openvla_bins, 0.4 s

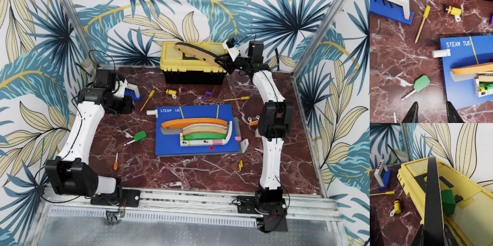R 156 -299 1044, -81 -30 50, 53 -73 43, 20. L -227 -62 907, 24 7 97, 97 -4 -24, 32. Camera 979, 1 -50 -87

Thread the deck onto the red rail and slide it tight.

117 153 115 185 138 76 0 128 128 128 128 128 128 91
